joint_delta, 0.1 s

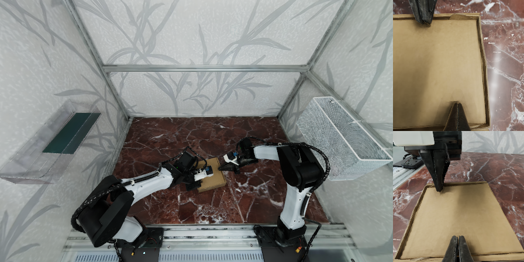R joints 14 117 62 -30 -70 -84, 295 -73 64, -20 92 -33, 98 20 -2, 0. L joints -39 89 45 -17 20 33, 228 39 60, 12 -56 -82, -98 -21 -1, 0. Camera -49 60 798, 64 0 -77, -1 -100 0

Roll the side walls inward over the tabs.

R502507501507532498500 L510486495469500514500
